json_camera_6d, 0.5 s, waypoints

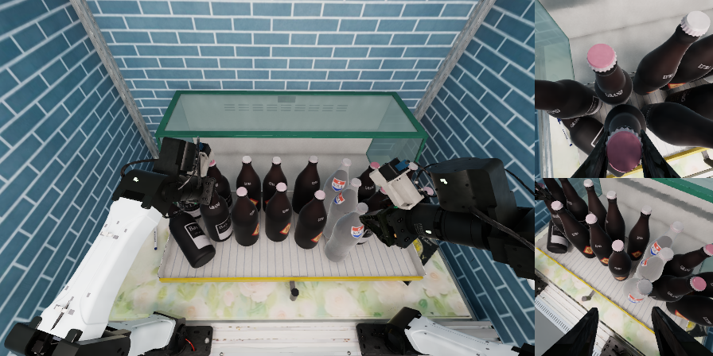R 229 74 481, -40 2 92, 82 -43 37, 59. L -169 29 632, 14 4 99, 97 19 -15, 33. Camera 798, 1 -65 -76
{"right": {"position": [0.229, 0.074, 0.481], "rotation": [-0.402, -0.902, -0.159, 0.823, -0.432, 0.369], "gripper": 0.059}, "left": {"position": [-0.169, 0.029, 0.632], "rotation": [0.190, -0.982, 0.016, 0.971, 0.185, -0.150], "gripper": 0.033}}

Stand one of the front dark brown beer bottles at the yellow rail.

{"right": {"position": [0.229, 0.074, 0.481], "rotation": [-0.402, -0.902, -0.158, 0.823, -0.432, 0.369], "gripper": 0.059}, "left": {"position": [-0.172, 0.056, 0.647], "rotation": [0.204, -0.971, 0.127, 0.971, 0.185, -0.149], "gripper": 0.000}}
